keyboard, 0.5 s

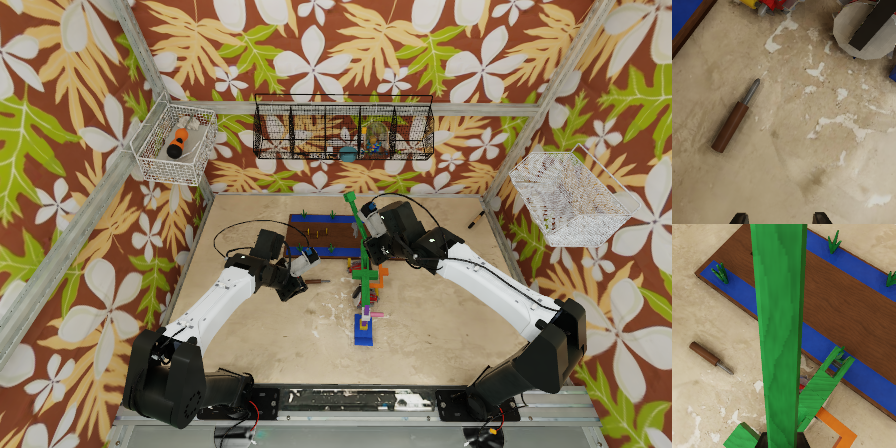R 94 648 457, -42 73 54, 80 2 59, 10. L -92 750 387, 48 84 26, 52 -3 -85, 32. Camera 874, 1 78 63, 100 -1 0

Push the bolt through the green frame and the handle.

R> d2 f9 w19 k7 e16 l2 x10 L> a21 f35 w32 k2 e14 l9
